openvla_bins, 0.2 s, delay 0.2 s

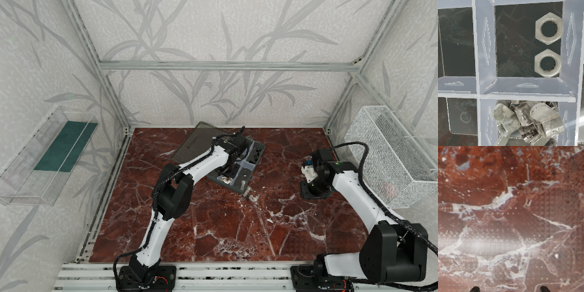R 346 196 835, -1 50 87, 100 -3 4, 39. L 29 120 952, -1 40 92, 89 42 -17, 15. Camera 886, 0 -63 -77

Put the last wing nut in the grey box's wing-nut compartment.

128 128 128 128 128 128 108 128 128 127 127 127 129 74
